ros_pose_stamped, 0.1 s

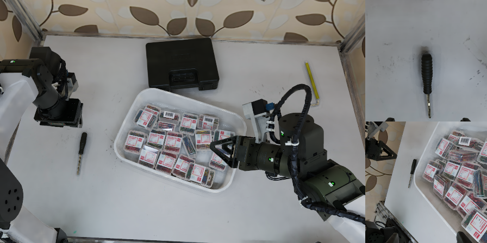R 245 -80 233, 37 78 -51, 28 -61 -74, 48. L 334 324 123, 2 -4 -100, -2 -100 4, 51. Camera 20 3 827, 43 1 -90, 5 -100 1
right_pose: {position: {x: 0.2446, y: -0.0803, z: 0.2334}, orientation: {x: -0.867, y: -0.044, z: -0.236, w: 0.437}}
right_gripper: {position: 0.0477}
left_pose: {position: {x: 0.3337, y: 0.3237, z: 0.1235}, orientation: {x: 1.000, y: -0.009, z: 0.009, w: 0.018}}
left_gripper: {position: 0.0514}

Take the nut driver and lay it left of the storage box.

finished: true
